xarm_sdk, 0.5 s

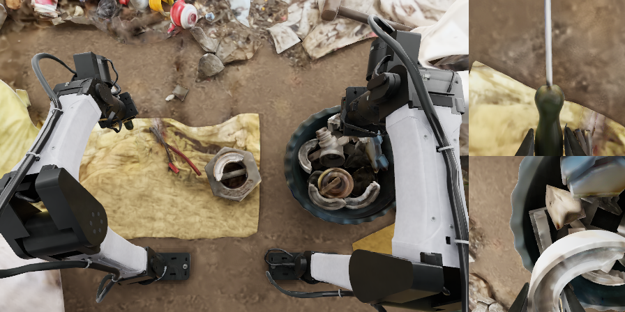R 364 -281 208, 25 -17 -95, -96 5 -26, 27. L 424 313 77, 26 16 -95, 45 -89 -2, 26. Camera 141 -2 710, 25 -2 -97, 0 -100 2
right.set_servo_cartesian([364.0, -281.4, 207.5, -164.8, -8.9, -95.3])
right.set_gripper_position(250)
left.set_servo_cartesian([423.6, 313.3, 76.8, -178.7, -17.7, 26.6])
left.set_gripper_position(237)

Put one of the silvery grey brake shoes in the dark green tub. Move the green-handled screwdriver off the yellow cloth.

right.set_servo_cartesian([263.2, -349.0, 157.5, -165.6, -8.9, -128.8])
right.set_gripper_position(0)
left.set_servo_cartesian([528.3, 361.5, 46.3, -179.5, -18.9, 32.3])
left.set_gripper_position(0)
